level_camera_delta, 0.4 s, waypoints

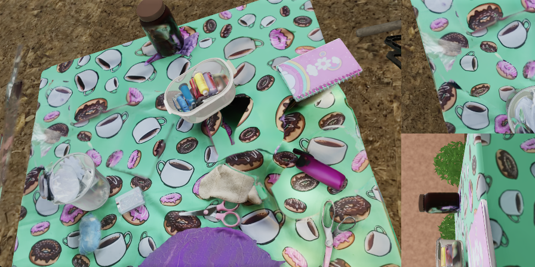R 175 689 546, -75 13 65, 14 99 -4, 42. L -593 414 390, 8 88 46, 98 1 -18, 93. Camera 724, -26 82 50, 95 30 0

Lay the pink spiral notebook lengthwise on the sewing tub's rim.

R473531491500475517502
